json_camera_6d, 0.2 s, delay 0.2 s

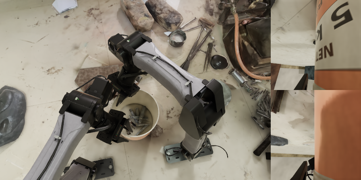R -73 37 623, -42 73 55, 76 61 -22, 31. L -28 153 582, 58 52 63, 41 -85 32, 30. Camera 787, 0 -33 -94
{"right": {"position": [-0.073, 0.037, 0.623], "rotation": [0.491, -0.323, 0.809, 0.763, 0.608, -0.220], "gripper": 0.031}, "left": {"position": [-0.028, 0.153, 0.582], "rotation": [-0.705, -0.072, 0.705, 0.410, -0.853, 0.323], "gripper": 0.030}}

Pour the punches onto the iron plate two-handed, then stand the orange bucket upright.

{"right": {"position": [-0.072, 0.037, 0.623], "rotation": [0.496, -0.326, 0.805, 0.763, 0.607, -0.224], "gripper": 0.000}, "left": {"position": [-0.028, 0.152, 0.583], "rotation": [-0.705, -0.083, 0.705, 0.416, -0.853, 0.316], "gripper": 0.000}}
